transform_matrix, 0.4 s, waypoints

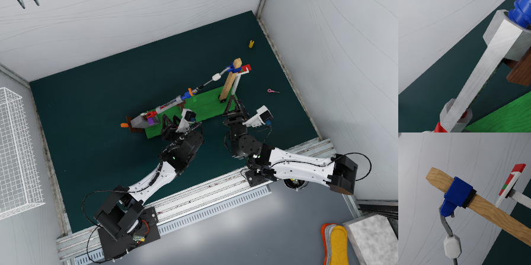R 265 -216 280, 96 -29 4, -11 -47 -87, 58. L 325 20 159, 96 7 -27, -13 -73 -67, 47. Camera 9 12 1093, 23 -8 -97, -34 -94 0
right matrix: -0.274 -0.110 0.955 0.265 -0.831 -0.473 -0.293 -0.216 0.484 -0.874 0.038 0.280; gripper: 0.058
left matrix: 0.247 -0.130 0.960 0.325 -0.675 -0.735 0.074 0.020 0.696 -0.666 -0.269 0.159; gripper: 0.047

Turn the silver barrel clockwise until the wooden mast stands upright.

right matrix: -0.271 -0.110 0.956 0.265 -0.835 -0.468 -0.290 -0.215 0.480 -0.877 0.035 0.279
left matrix: 0.161 0.012 0.987 0.321 -0.833 -0.535 0.142 0.038 0.530 -0.845 -0.076 0.147; gripper: 0.048
